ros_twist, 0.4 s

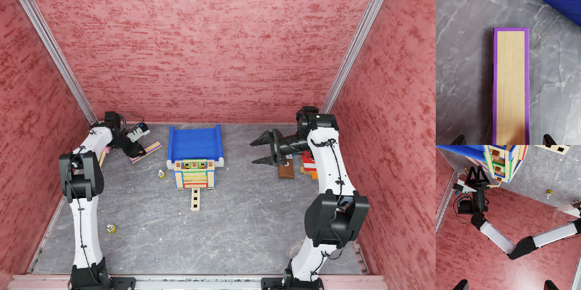R 340 -183 289, 11 86 -50, -95 -7 -32, 57. L 552 292 36, 33 -39 -86, -75 -67 1, 58. Camera -126 -62 893, 64 0 -77, 0 -100 0

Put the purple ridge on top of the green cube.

right_twist: {linear: {x: 0.000, y: 0.000, z: 0.000}, angular: {x: 0.00, y: 0.00, z: 0.00}}
right_gripper: {position: 0.057}
left_twist: {linear: {x: 0.008, y: -0.010, z: -0.024}, angular: {x: 0.00, y: 0.00, z: 0.00}}
left_gripper: {position: 0.057}
